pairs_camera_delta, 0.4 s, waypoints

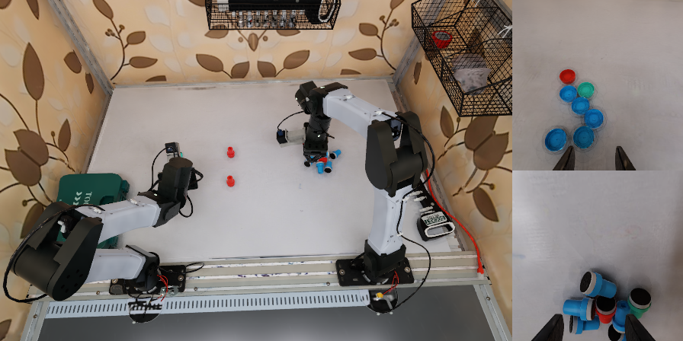R 174 -55 929, 1 52 86, 6 -85 52, 51. L -232 -6 904, -14 -43 89, 99 -15 9, 33. Camera 831, -1 -52 -85

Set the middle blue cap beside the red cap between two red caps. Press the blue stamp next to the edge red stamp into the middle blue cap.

R: position x=+2 y=+4 z=+10 rotation rx=-0.8 ry=+0.5 rz=-0.9 grip=+1 | L: position x=-14 y=+12 z=+16 rotation rx=+2.5 ry=-4.0 rz=-6.5 grip=-1
